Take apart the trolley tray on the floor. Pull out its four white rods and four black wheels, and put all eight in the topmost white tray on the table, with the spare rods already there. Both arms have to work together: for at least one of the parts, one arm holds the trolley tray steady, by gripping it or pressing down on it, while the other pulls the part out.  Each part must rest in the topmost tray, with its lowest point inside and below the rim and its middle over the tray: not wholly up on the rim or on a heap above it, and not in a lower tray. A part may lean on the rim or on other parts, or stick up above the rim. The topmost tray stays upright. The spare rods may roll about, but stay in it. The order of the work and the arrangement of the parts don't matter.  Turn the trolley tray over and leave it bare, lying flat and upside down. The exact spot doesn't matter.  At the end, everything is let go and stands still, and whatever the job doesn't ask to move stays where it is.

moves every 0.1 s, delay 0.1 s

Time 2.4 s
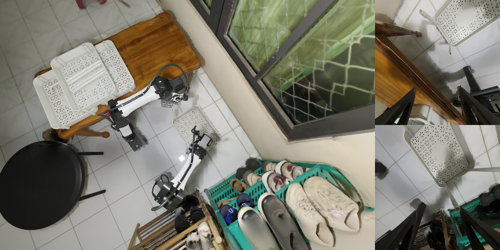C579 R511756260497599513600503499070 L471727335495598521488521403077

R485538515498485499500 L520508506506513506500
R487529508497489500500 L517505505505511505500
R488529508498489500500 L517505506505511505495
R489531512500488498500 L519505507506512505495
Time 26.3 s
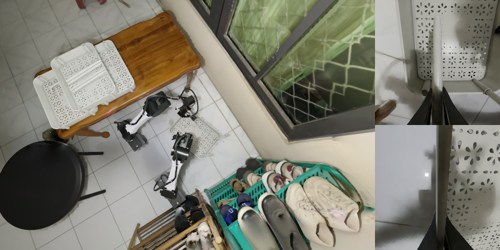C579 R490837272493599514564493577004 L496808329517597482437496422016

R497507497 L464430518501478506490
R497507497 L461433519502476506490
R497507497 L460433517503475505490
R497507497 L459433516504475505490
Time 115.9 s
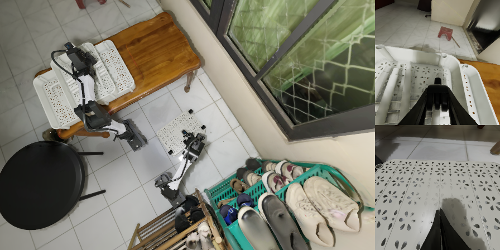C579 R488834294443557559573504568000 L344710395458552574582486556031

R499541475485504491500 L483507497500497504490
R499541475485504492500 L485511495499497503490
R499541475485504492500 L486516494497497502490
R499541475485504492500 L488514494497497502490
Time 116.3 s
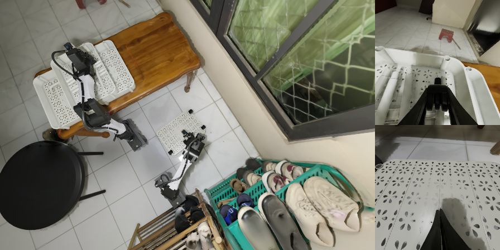C579 R488834294443557559573504568000 L342711396456550575582487556031

R499541475485504492500 L489511493498497502490
R499540476485504491500 L490510492499497502490
R499541475485504491500 L490512492498497502490
R499541475485504492500 L490513492498497502490
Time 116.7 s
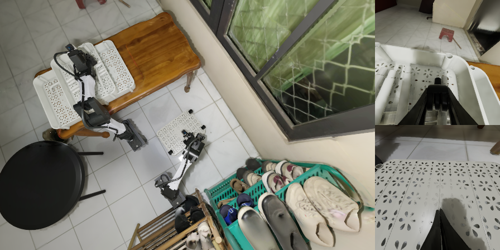C579 R488834294443557559573504568000 L341714397456550575582487556031

R499541475485504492500 L490509492498497502490
R499540475485504491500 L490506492498497502526
R499541475485504491500 L490505492498497502526
R499541475485504492500 L490505492498498502521
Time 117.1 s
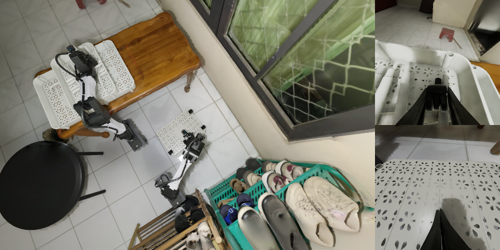C579 R488834294443557559573504568000 L341715397456549575581487557055

R499541475485504492500 L490505492498498502500
R499541475485504491500 L491504492498498502500
R499540476485504491500 L492505492497498501500
R499541475485504492500 L492504493498498501500
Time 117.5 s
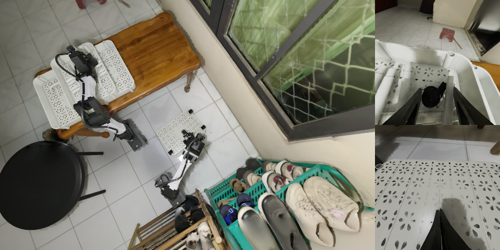C579 R488834294443557559573504568000 L341715396456549575581487557055

R499541475485504492500 L492504493498498502500
R499540475485504491500 L492504493498498502500
R499540476485504491500 L492504493498498501500
R499541475485504492500 L492504493498498501500
R499541475485504492500 L492504493498498502500
R499541475485504491500 L492504493498498502500
R499540476486504491500 L492504493498498501500
R499541475485504492500 L492504493498498501500
R499541475485504492500 L492504493498498502500
R499541475485504492500 L492504493498498502500
R499541475485504492500 L492504493498498501500
R499541475485504492500 L492504493498498501500
R499541476485504491500 L492504493498498502500
R499540476485504491500 L492504493498498502500
R499541475485504491500 L492504493498498501500
R499541475485504492500 L492504493498498501500
R499541475485504492500 L492504493498498502500
R499541475485504491500 L492504493498498502500
R499540476485504491500 L492504493498498501500
R499541475485504492500 L492504493498498501500
R499541475485504492500 L492504493498498502500
R499541475485504491500 L492504493498498502500
R499540475486504491500 L492504492498498501500
R499541475485504492500 L492504493498498501500
R498541475485504492500 L496483485497498501500
R499541475485504492500 L500463477497498501500
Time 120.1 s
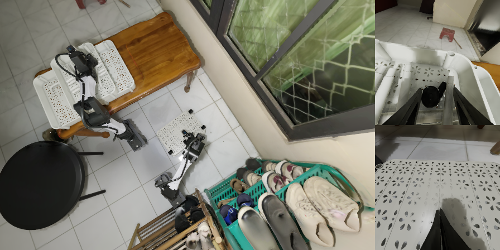C579 R488834294443557559573504568000 L341716395456551573581488557055

R499541475485504492500 L506444464499497501500
R499541475485504492500 L510426455504497503500
R499541475485504492500 L506434466507497504500
R499541475485504491500 L505445469507497504500
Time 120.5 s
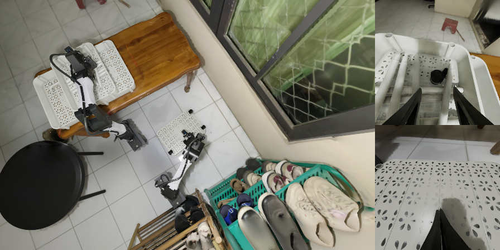C579 R488834294443557559573504568000 L346705384457557570581489558055

R499540476485504491500 L506464467503496501500
R499541475485504492500 L509470460500496500500
R499541475485504492500 L505468468503496502500
R499541475485504491500 L507467467504497503500
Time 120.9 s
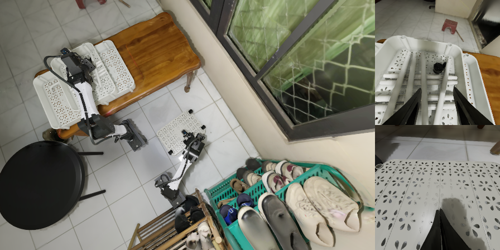C579 R488834294443557559573504568000 L350699375458559568580489559055

R499540476485504491500 L511472464502497502500
R499541475485504492500 L515474458501497501500
R499541475485504492500 L510475467503497501500
R499540475485504491500 L512480468502498501500
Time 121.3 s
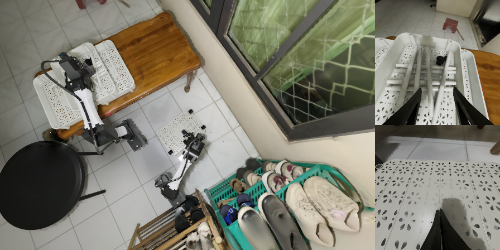C579 R488834294443557559573504568000 L355694364458561567579488560055

R499541475485504491500 L517487465500499500500
R499541475485504492500 L521488461499500500500
R499541475485504492500 L517487469
R499541475485504491500 L518494470499501501500
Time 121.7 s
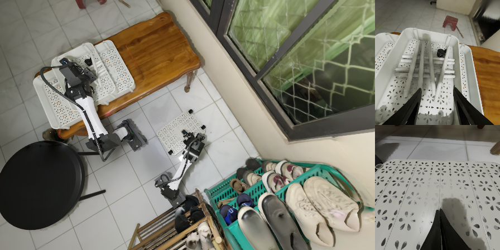C579 R488834294443557559573504568000 L361691354459562567579488560055

R499540476485504491500 L521503468496502500500
R499541475485504492500 L525506464495503499500
R499541475485504492500 L518502472497502500500
R499541475485504491500 L518505473497504501505
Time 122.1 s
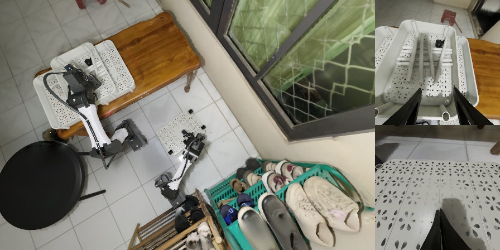C579 R488834294443557559573504568000 L369692345464566565582489556055

R499541475485504491500 L521512472494505500505
R499541475485504492500 L527516468493507500500
R499541475485504492500 L519509476496506501500
R499541475485504492500 L518512477495507501500
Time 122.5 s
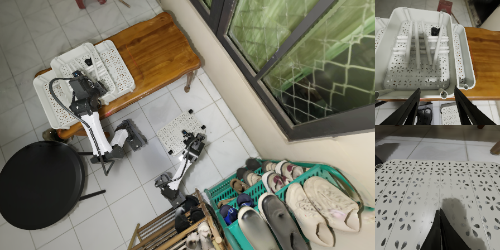C579 R488834294443557559573504568000 L377695337471571564586491550059

R499540476485504491500 L522516475493510501500
R499540476486504491500 L525521475491512501500
R499541475485504491500 L526521477491514502500
R498541475485504492500 L526523477490516502500
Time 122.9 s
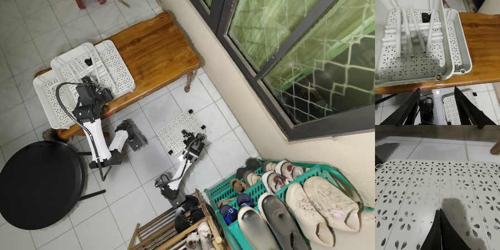C579 R488834294443557559573504568000 L386701330481577561592493538059

R499541475485504492500 L516517482493512503500
R499541475485504492500 L515517483493513503500
R499541475485504492500 L519521482491517504500
R499541475485504492500 L523525481489521505500
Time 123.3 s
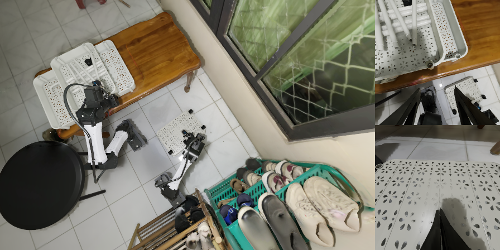C579 R488834294443557559573504568000 L394707325490583555597497523059

R499541475485504492500 L523525482489522505500
R499541475485504491500 L520524483490522506500
R499540476485504491500 L519524483490522506500
R499541475485504492500 L518524484491522506500
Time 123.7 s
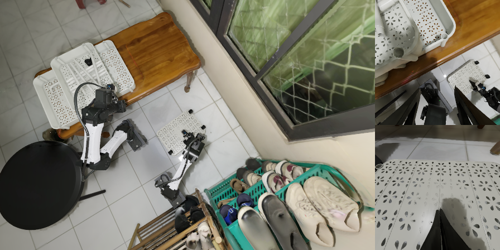C579 R488834294443557559573504568000 L403715320500589545600502497059

R499541475485504492500 L517524485491522507500
R499540476486504491500 L517524486491522507505
R499540475485504491500 L517525486490523508505
R498541474485504492500 L516526486490523509500
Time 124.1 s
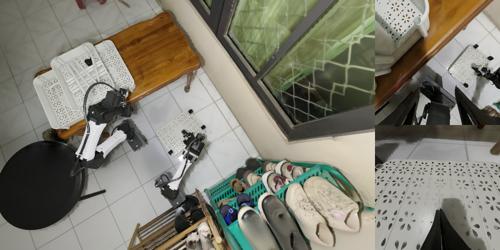C579 R488834294443557559573504568000 L410722317505593536596506472064

R498541475485504492500 L516526486490523509500
R499541475485504492500 L516526486492523509500
R499541475485504492500 L516526487492523509500
R499541475485504492500 L516527488493523510500
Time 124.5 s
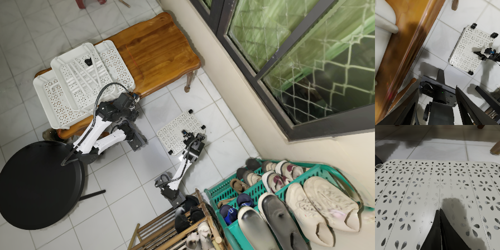C579 R488834294443557559573504568000 L417730312505597524584509447064

R499541475485504492500 L516527487494523510500
R499541475485504492500 L515529486494523511500
R499541475485504491500 L513528486495523511500
R499541475485504491500 L512530486496523511500
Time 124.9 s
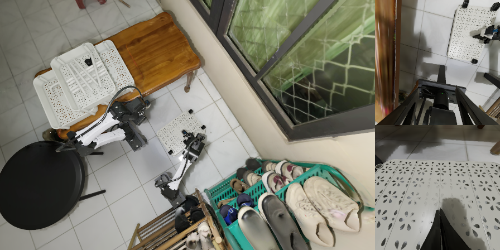C579 R488834294443557559573504568000 L424740308500599515567511426064

R499541475485504492500 L511530485497523511500
R499541475485504492500 L510531484498523511500
R499541475485504492500 L509531483498523511500
R499540475485504491500 L507531483499523511500
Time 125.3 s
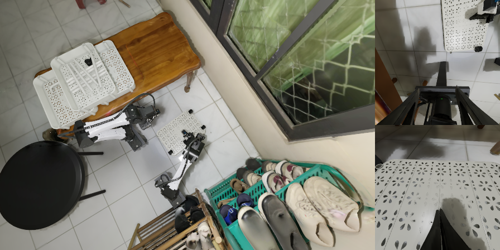C579 R488834294443557559573504568000 L431750302492599511544513411064

R499541475485504491500 L506531483499524511500
R499541475485504492500 L505532482500524511505
R499541475485504492500 L504533481500524511505
R499541475485504492500 L503533481501524510500
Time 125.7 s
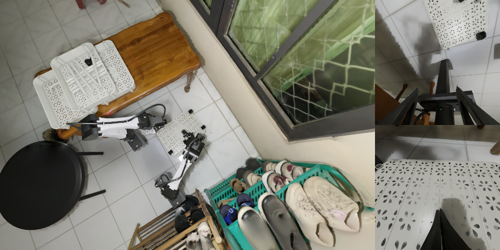C579 R488834294443557559573504568000 L436762295485598512518514403068

R499541475485504491500 L503533481501525510500
R499540476485504491500 L504532481501525509500
R499541475485504492500 L505531480501525508500
R499541475485504492500 L500520488501518506500
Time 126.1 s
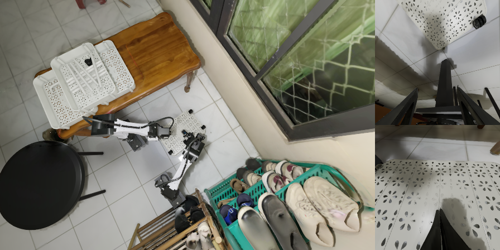C579 R488834294443557559573504568000 L440774286480597516487514402068

R499541475485504491500 L502519488501517504500
R499541475485504491500 L508523486500519503500
R499541475485504492500 L506521487500517504500
R499541475485504492500 L508521486500517504500
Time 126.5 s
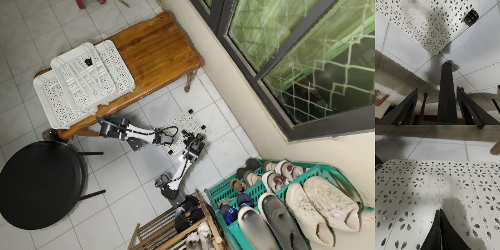C579 R488834294443557559573504568000 L442781281480596519472512405068

R499541475485504491500 L516521482498518501500
R499541475485504491500 L520521480498518500500
R499541475485504492500 L522521479497517499500
R499541475485504492500 L524522477496517498500
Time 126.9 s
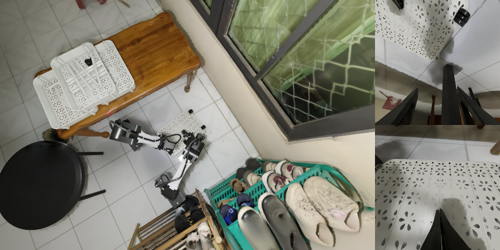C579 R488834294443557559573504568000 L447790275483596521455511411068

R499541475485504492500 L525524475496517499500
R499541475485504491500 L518516482497513500500
R499540475485504491500 L517517482496512499500
R499541475485504492500 L520521480495513498500
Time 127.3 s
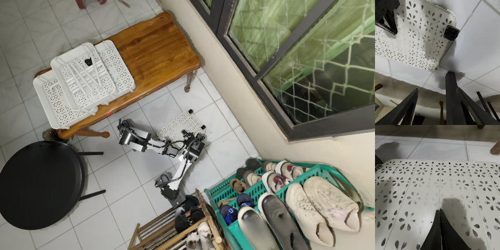C579 R488834294443557559573504568000 L454797269487597520444509418068

R499541475485504492500 L523526475495515498500
R499541475485504491500 L516519481496512500500
R499541475485504491500 L514521482496511499505
R499541475485504492500 L515526482496510498505
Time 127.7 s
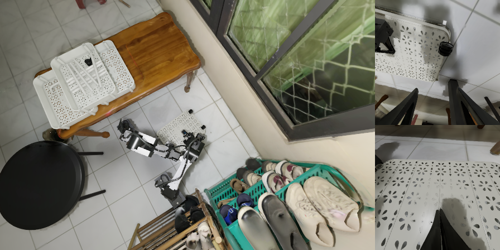C579 R488834294443557559573504568000 L459806262491598517435508425070

R499541475485504492500 L515533479496512499500
R499541475485504492500 L509524485497509500500
R499541475485504492500 L507525490497507500500
R499540475485504492500 L507526493498506499500
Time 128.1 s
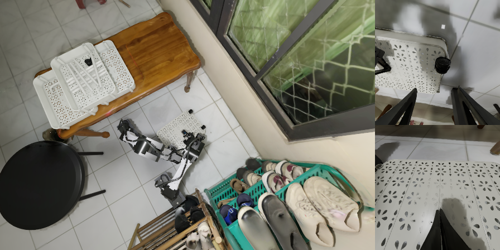C579 R488834294443557559573504568000 L463816258495599515429507430072

R499540475485504492500 L505528494498505500500
R499541475485504491500 L501524496499505501500
R499541476485504491500 L502516495499504501500
R499541475485504492500 L503512496499503500500
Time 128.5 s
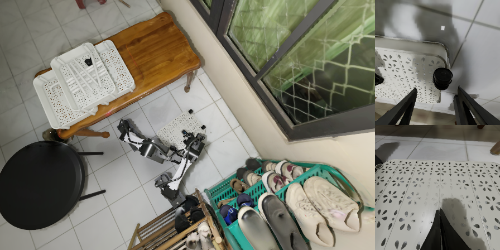C579 R488834294443557559573504568000 L463825257495599515427506432072

R499541475485504492500 L503511496
R499540475485504491500 L502511498
R499540476485504491500 L501510498
R499541475485504492500 L501509498
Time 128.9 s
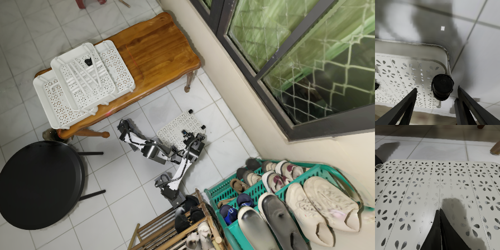C579 R488834294443557559573504568000 L463828257495599515426506433072

R499541475485504492500 L502508498
R499540475485504491500 L502508498
R499540476485504491500 L502507498
R499541475485504492500 L502504498
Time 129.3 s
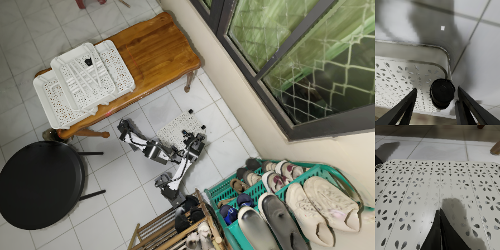C579 R488834294443557559573504568000 L463831257495599515426506433072

R499541475485504492500 L502501498
R499541475485504491500 L503500498
R499541475485504491500 L503500498
R499541475485504492500 L503500498
R499541475485504492500 L503500498
R499540475485504491500 L503500498
